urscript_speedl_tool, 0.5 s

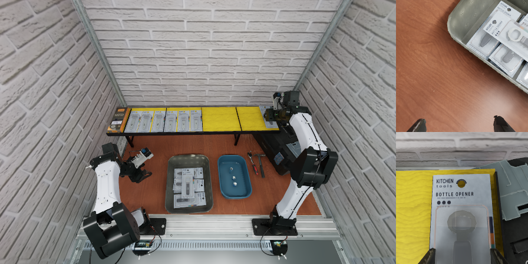R 411 643 639, -4 74 67, 100 2 3, 52. L -249 727 347, 44 82 35, 64 -1 -77, 59. Camera 886, 1 78 63, 100 -1 0

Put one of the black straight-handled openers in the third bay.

speedl(in_tool([0.001, 0.001, 0.000, 0.01, 0.01, -0.01]), a=5) # right
rq_move(115) # right
speedl(in_tool([0.002, 0.001, -0.001, 0.00, 0.01, 0.01]), a=5) # left
rq_move(83) # left
